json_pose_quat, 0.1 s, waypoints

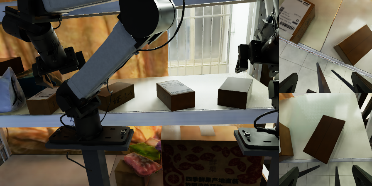R 182 -207 125, 69 17 -71, 6 -98 -17, 92. L 121 333 137, 58 13 -81, 44 -88 18, 92. Camera -416 8 296, 92 18 -35, 17 -98 -8
{"right": {"position": [0.182, -0.207, 0.125], "rotation": [0.092, -0.924, 0.005, -0.371], "gripper": 0.092}, "left": {"position": [0.121, 0.333, 0.137], "rotation": [0.013, 0.919, 0.244, 0.310], "gripper": 0.092}}

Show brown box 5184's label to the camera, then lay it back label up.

{"right": {"position": [0.194, -0.188, 0.125], "rotation": [0.101, -0.911, 0.082, -0.392]}, "left": {"position": [0.152, 0.318, 0.137], "rotation": [0.038, 0.924, 0.171, 0.340]}}
